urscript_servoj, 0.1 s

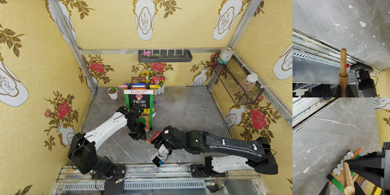R joints 73 69 60 -36 3 -76, 99 25 217, 23 65 -72, 42 60 68, 32. L joints -37 83 67 -70 30 -82, 150 83 164, -26 -45 -85, 73 -67 14, 10. Camera -140 64 889, 65 0 -76, -1 -100 -1
servoj([1.2802, 1.2103, 1.0419, -0.6298, 0.0518, -1.3329]) # right
rq_move(169) # right
servoj([-0.6528, 1.4506, 1.1690, -1.2163, 0.5298, -1.4258]) # left
rq_move(227) # left

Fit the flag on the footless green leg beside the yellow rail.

servoj([1.2741, 1.2374, 1.0305, -0.5636, 0.0567, -1.3332]) # right
rq_move(167) # right
rq_move(255) # left
